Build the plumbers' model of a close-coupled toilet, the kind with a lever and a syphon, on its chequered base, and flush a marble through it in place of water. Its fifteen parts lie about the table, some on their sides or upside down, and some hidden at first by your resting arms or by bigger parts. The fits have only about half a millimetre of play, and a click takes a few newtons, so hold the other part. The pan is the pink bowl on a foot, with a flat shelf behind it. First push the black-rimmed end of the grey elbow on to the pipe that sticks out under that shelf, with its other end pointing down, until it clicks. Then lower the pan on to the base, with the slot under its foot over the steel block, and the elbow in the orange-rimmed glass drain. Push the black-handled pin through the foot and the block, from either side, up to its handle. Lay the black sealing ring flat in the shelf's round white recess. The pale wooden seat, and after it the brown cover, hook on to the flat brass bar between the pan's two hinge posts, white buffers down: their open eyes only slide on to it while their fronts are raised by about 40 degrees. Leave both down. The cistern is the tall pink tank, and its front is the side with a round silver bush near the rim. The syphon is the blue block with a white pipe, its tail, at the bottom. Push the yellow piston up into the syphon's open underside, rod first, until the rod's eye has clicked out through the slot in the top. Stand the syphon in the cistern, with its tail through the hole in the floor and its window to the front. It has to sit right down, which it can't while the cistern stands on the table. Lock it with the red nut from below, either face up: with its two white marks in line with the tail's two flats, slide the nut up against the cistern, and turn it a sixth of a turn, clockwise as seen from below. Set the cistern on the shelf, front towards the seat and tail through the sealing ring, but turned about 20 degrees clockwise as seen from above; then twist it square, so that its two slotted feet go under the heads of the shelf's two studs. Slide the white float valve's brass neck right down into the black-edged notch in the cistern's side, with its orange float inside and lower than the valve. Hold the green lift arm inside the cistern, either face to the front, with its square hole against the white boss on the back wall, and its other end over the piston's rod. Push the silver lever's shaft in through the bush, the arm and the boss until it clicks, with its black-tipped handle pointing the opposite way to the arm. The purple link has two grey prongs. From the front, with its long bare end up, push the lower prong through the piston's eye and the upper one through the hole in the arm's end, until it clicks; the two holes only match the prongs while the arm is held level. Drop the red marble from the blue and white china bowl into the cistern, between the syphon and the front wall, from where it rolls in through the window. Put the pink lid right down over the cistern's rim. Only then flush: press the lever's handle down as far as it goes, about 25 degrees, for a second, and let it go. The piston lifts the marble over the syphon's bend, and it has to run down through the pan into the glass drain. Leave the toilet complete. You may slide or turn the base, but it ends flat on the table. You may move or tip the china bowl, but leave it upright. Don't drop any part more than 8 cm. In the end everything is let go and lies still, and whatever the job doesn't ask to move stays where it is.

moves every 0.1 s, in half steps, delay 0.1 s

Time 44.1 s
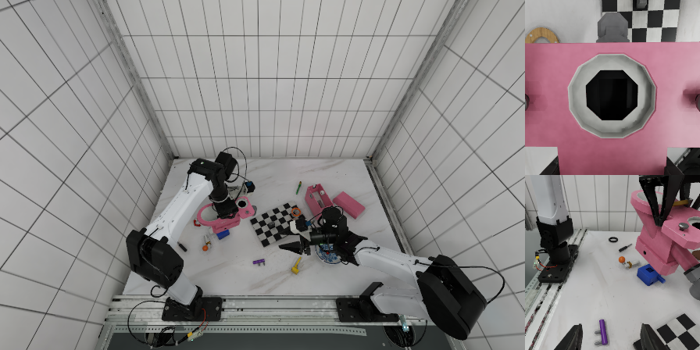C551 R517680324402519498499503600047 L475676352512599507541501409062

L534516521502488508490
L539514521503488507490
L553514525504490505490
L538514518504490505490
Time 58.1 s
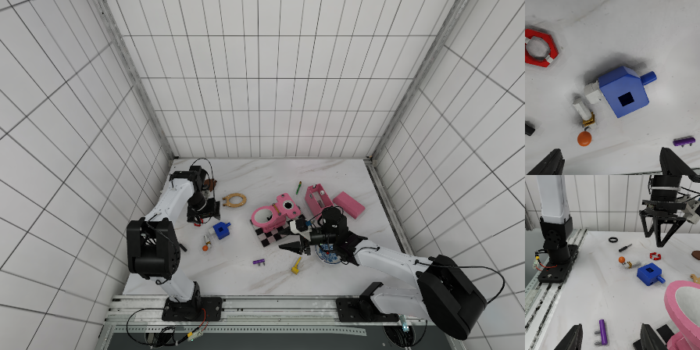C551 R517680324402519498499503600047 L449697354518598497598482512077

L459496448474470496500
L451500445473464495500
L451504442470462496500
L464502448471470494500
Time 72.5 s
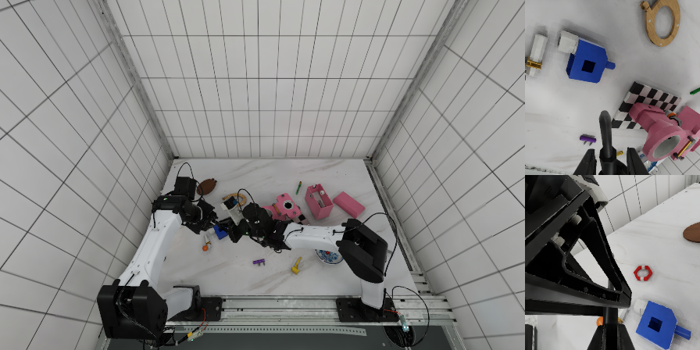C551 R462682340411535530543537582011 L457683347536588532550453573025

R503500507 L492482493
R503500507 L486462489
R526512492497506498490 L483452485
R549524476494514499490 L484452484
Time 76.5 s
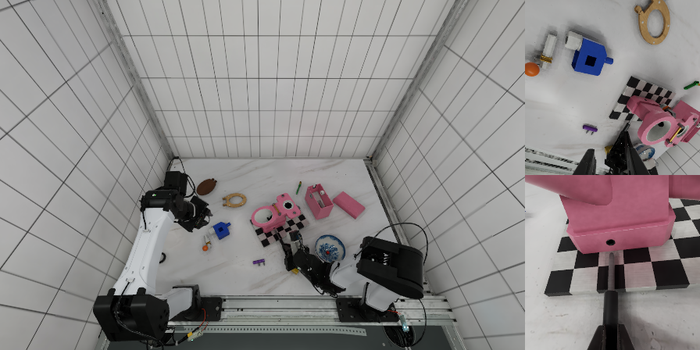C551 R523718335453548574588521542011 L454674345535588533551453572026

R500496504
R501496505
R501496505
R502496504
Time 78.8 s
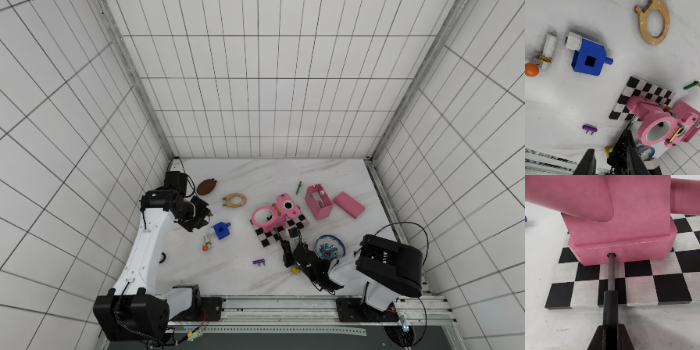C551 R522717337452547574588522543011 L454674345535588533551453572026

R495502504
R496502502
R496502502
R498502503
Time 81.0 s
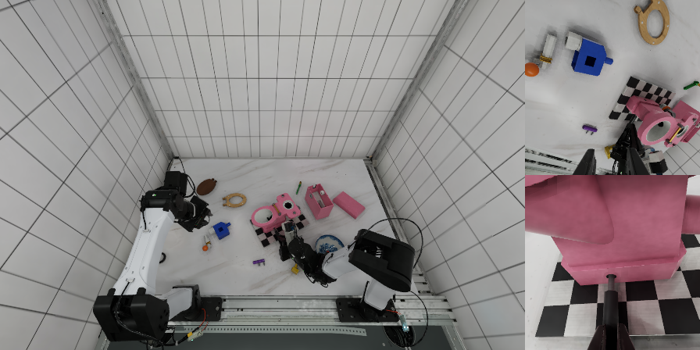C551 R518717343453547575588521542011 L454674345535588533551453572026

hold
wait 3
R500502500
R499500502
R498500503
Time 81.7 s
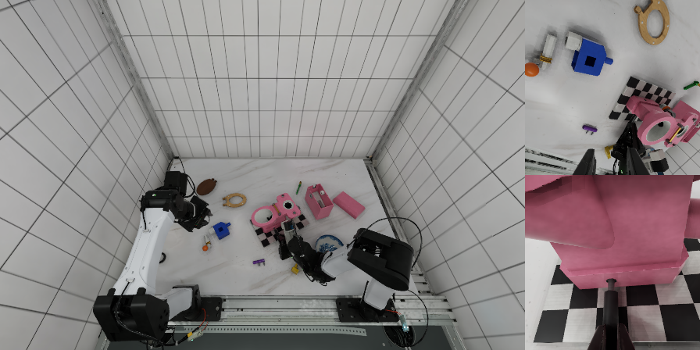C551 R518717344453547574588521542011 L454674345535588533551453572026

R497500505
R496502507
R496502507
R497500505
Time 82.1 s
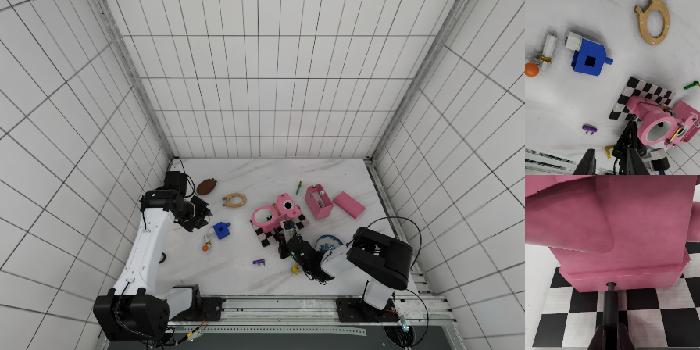C551 R518717345453547574588521542011 L454674345535588533551453572026

R497500505
R497500505
R497502505
R497502505
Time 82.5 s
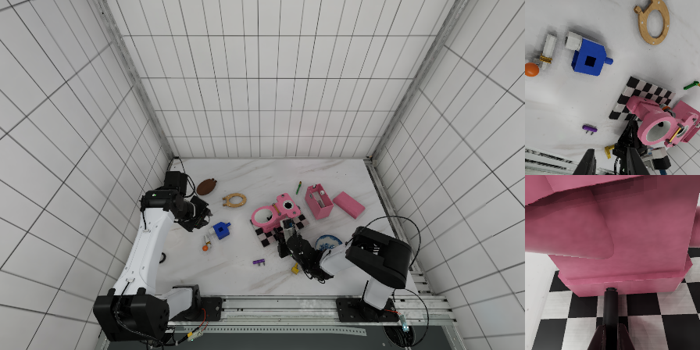C551 R517717346453547574588522542011 L454674345535588533551453572026

R497502505
R497502505
R496500507
R496500507
R496500507
R496500507
R496500507
R496500507
R496500507
R496500507
R496500507
R496500502500500500514 L477516491498500508540
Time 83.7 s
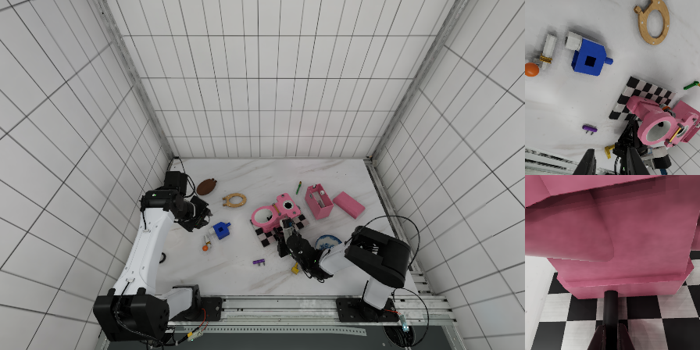C551 R517717347453547574588521543011 L454674345535588533551453572026

R496500500500500500506 L452532483496500514540
R498500496 L432548473495500520526
R500500496 L449542472494504517506
R501502494 L450542470493508519500
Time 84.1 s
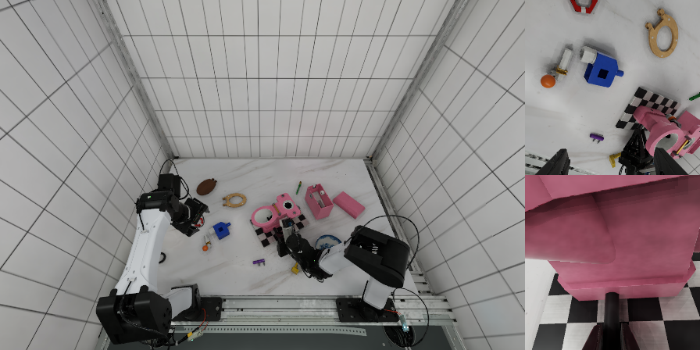C551 R516717347453547574588521543017 L446678344530590533550456575068

R500502496 L446542470494510522500
R500502496 L431556463492508525500
R502502497 L451544468493508519500
R507492488 L449540472497510521500
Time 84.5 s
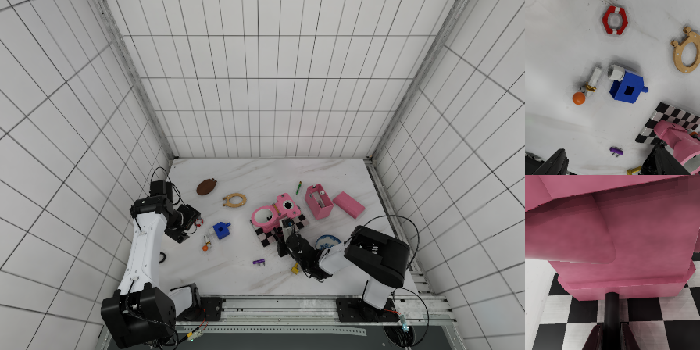C551 R516717347453547574588521543016 L437684340522593529554464576070

R512482479 L444542473497510521500
R518474474 L431552468495508525500
R516474477 L450540475495510520500
R519478476 L449540476496512523500
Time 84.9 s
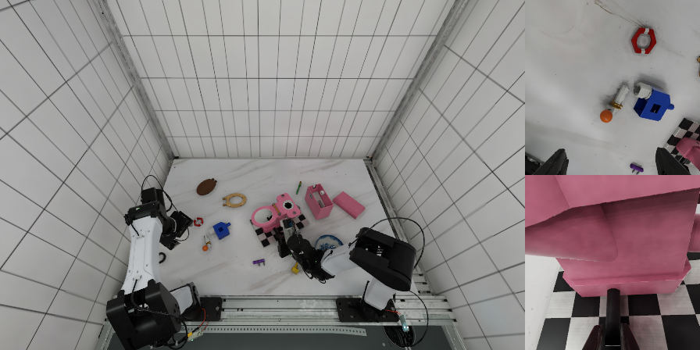C551 R517714345452547574588521543016 L428689336513595527557470577070

R524484472 L442542477496512523500
R528480465 L428552468493508526500
R521482473 L449540476495508520500
R539474486495504497500 L448540478494510522500
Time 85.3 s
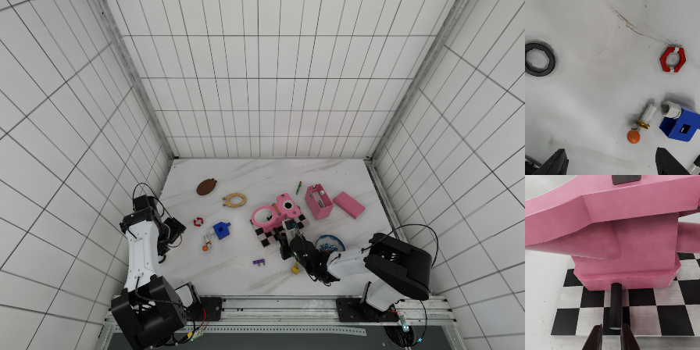C551 R519710342451546574587521544016 L419695333504597525560478577070

R560470497489508491500 L441542478496510523500
R577458500486508489500 L427552470492508525500
R562472498487506490500 L449542476493508519500
R558482493485504486500 L449540481492510521500
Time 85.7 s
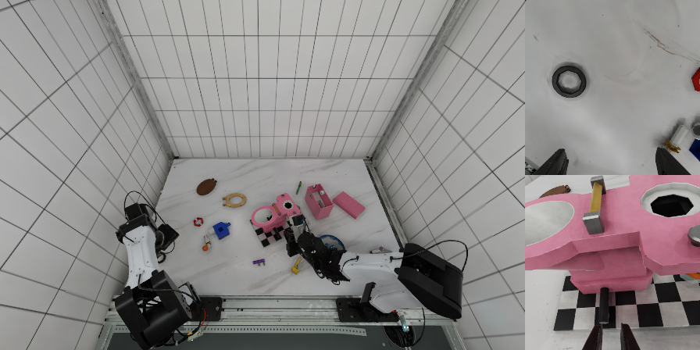C551 R526702343454547575589522540016 L410701329495597523562485577070

R556482492484502484500 L441544481494510522500
R568462496483504485500 L428554473492508525500
R549462497489502491500 L446544477491508518500
R549466492488500488500 L469526489495510513500
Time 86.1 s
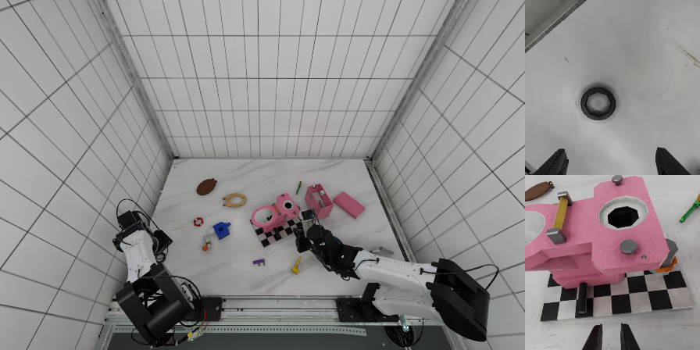C551 R534696344459553574591520536016 L401707326486597520564493577070

R556474489483498485500 L487510499498508508500
R568462492483502485500 L497510498497506505500
R571446494485502486500 L501510494
R572448489483500485500 L502512492
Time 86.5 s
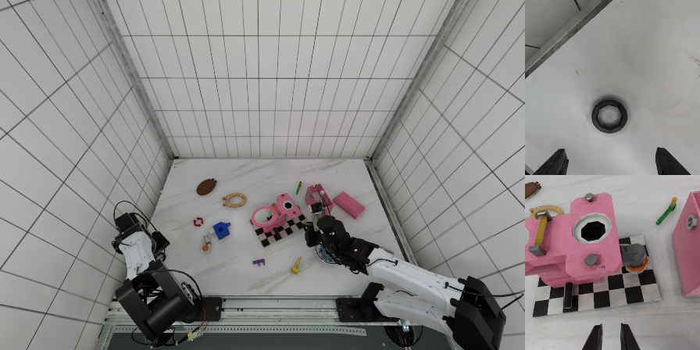C551 R543689345464558573593518532016 L398708326483596521566496575070

R573460488481500484500 L504510493
R575466484480498483500 L505508496
R576466483479498485500 L503504499
R574464481480498486500
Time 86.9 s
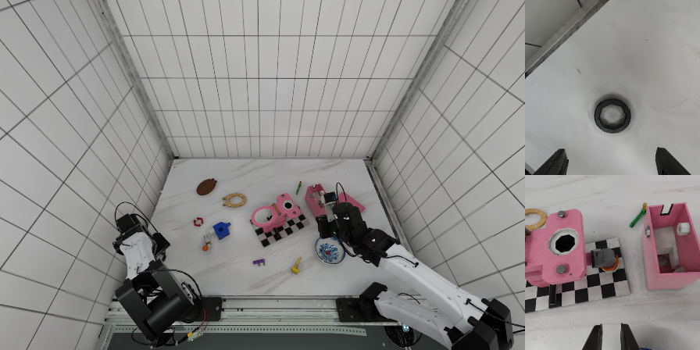C551 R555681347471565570595515526016 L398709325482597519567497574070

R572464480482498487500
R573466479480496486500
R572468480482496487500
R571470482479496488500
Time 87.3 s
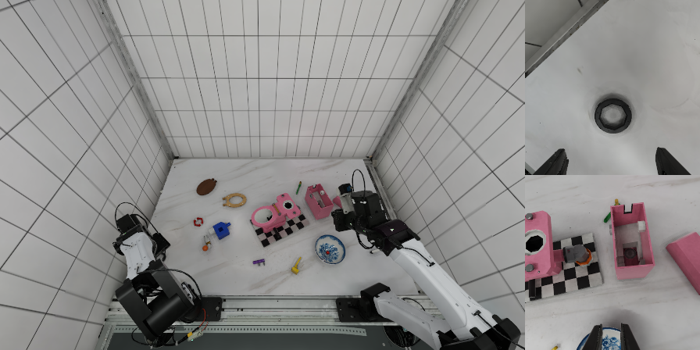C551 R568673348478571567597511520016 L398709325482597519567498574070

R568476480479494488500
R562478481478494489500
R540486480484492492500
R529488478485492493500
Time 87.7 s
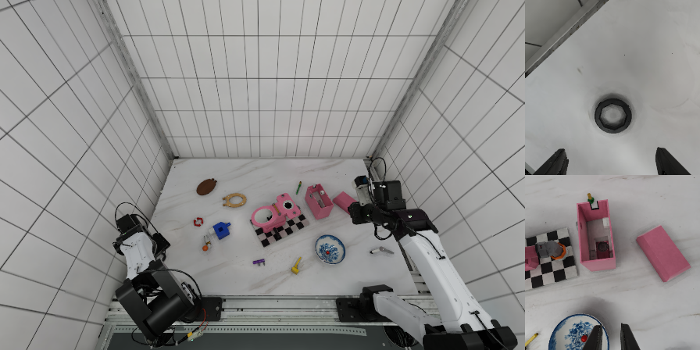C551 R581668349485577562599506516016 L398709325482597519567498574070

R524490479487492495500
R528486484489496496500
R524486487490496497500
R518488485492496498500
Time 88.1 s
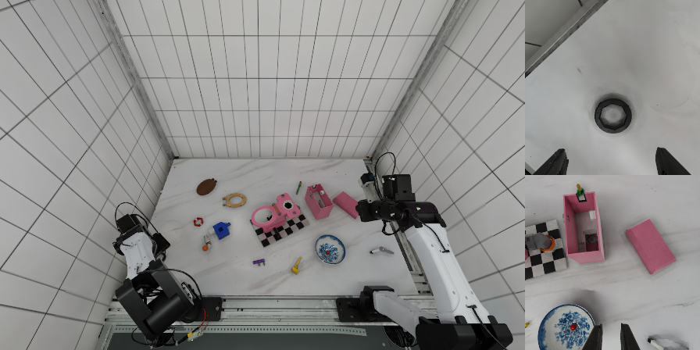C551 R587666349488581558599503516016 L398709325482597519567498574070

R514490485493496500500
R510490487495496501500
R509490489495496501500
R509490489496496500500
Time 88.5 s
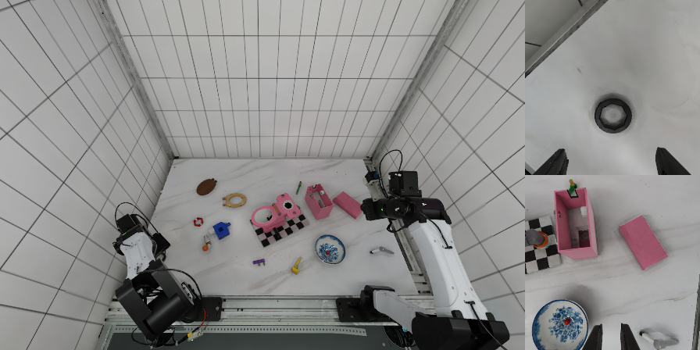C551 R590665348489582556599502515016 L398709325482597519567498574070

R509490489
R503492488
R497494489
R495496490
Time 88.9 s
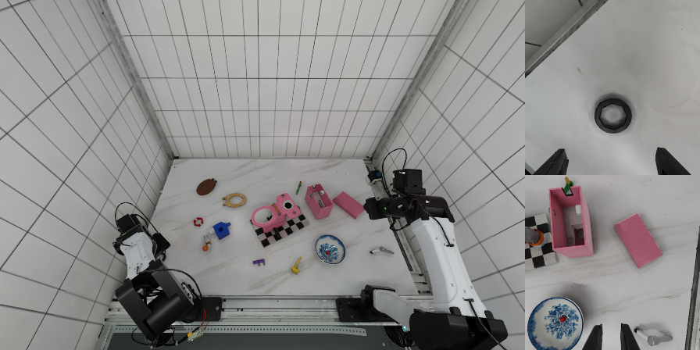C551 R592664348490583555599501516016 L398709325482597519567498574070

R493494491
R493494491
R493494491
R495496492
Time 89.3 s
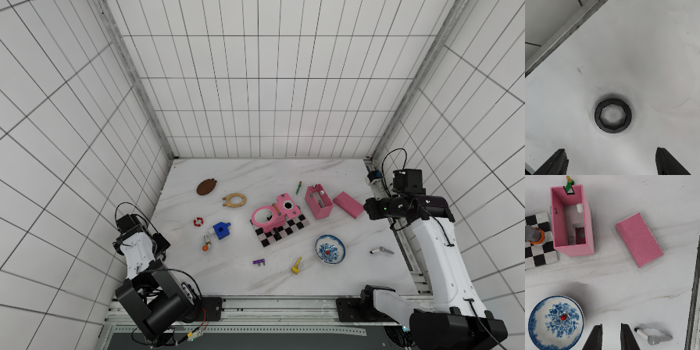C551 R592664348490583554599502516016 L398709325482597519567498574070

R497498493
R498498496
R499496497
R501496498
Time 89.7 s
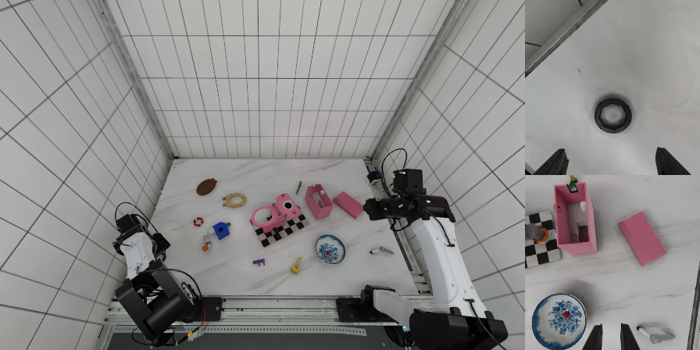C551 R591664347488584553598503517016 L398709325482597519567498574070

hold
hold
hold
hold
hold
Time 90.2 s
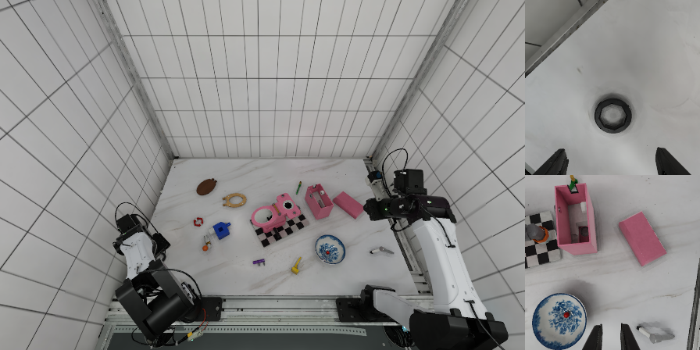C551 R591663347488583554598503517016 L398709325482597519567498574070

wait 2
L498520503502502501500
L495536504
L493546508
L488538512504502505500
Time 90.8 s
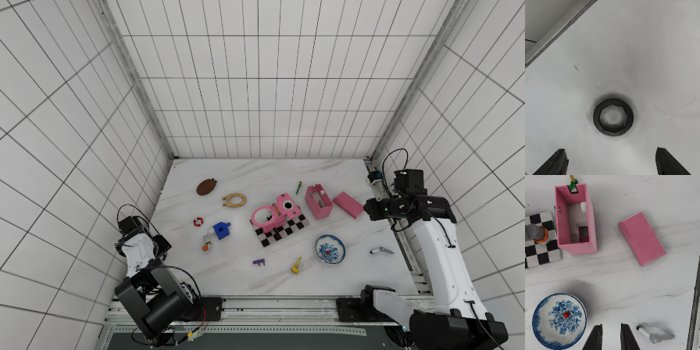C551 R591663347488583554598503517016 L398713324483597518567498574070

L485526517508502507500
L485518517508502507500
L485514517506502506500
L487508513504502505500
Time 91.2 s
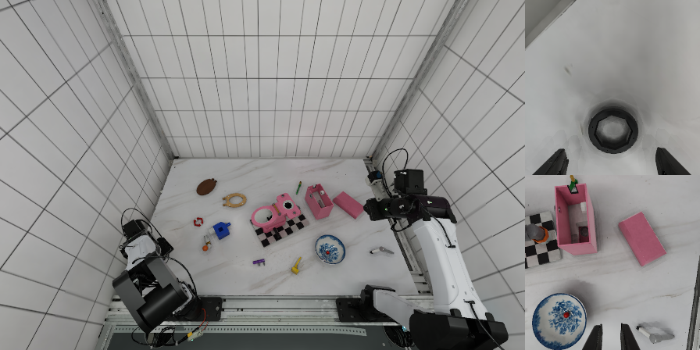C551 R591663347488583554598503517016 L398719325483597518567498574070

L489508510504502505500
L490510508
L493514508
L493514508
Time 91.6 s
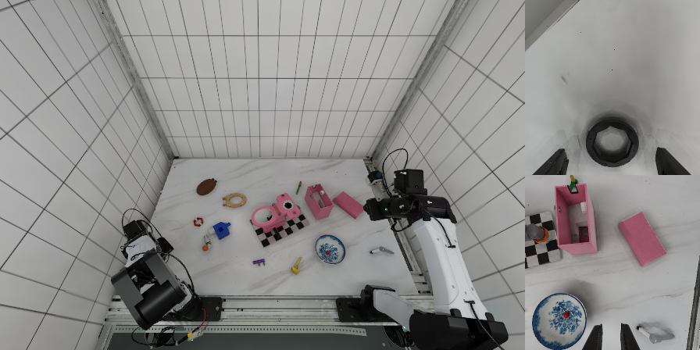C551 R591663347488583554598503517016 L397721326482596520567498574070

L493508508
L493502508
L494498506
L495498504
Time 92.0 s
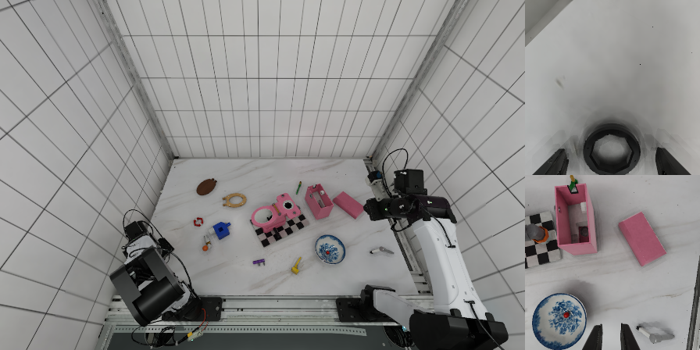C551 R591663347488583554598503517016 L397722326482596520567498574070

L496498502
hold
hold
hold
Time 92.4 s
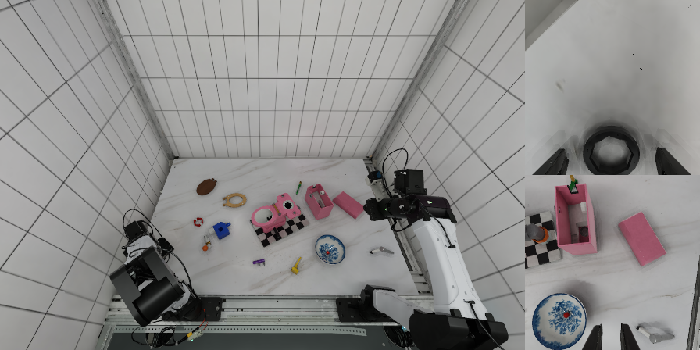C551 R591663347488583554598503517016 L396722327481596520568498574070

L498500499500500500460
L498500499500500500460
L500500500500500500460
L500500500500500500460
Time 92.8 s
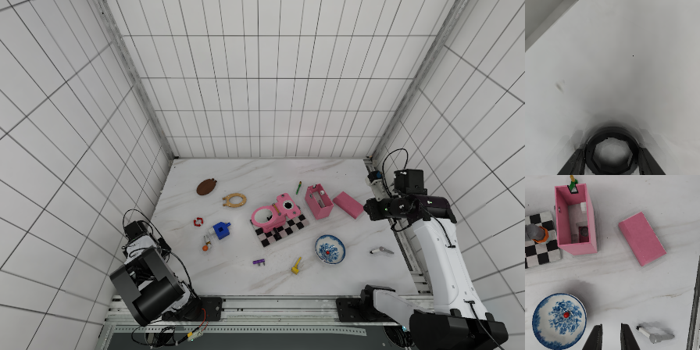C551 R591663347488583554598503517016 L396722327481596521568498573043

L500500500500500500460
L500500500500500500460
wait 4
L514468504500504500490
L527434509500508500490
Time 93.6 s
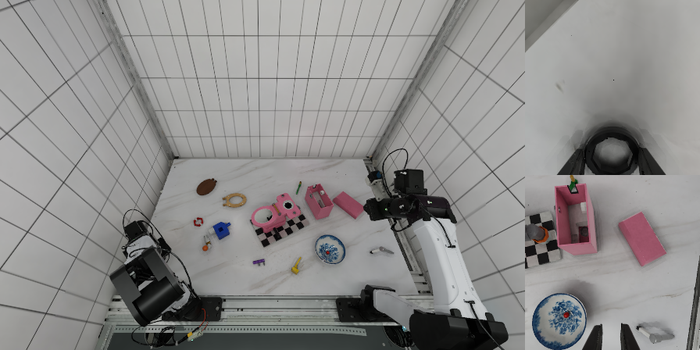C551 R591663347488583554598503517016 L396722327481596520568498573043

L550426518500516500490
L563428526502520501490
L578450521499520497490
L560472505496510495490
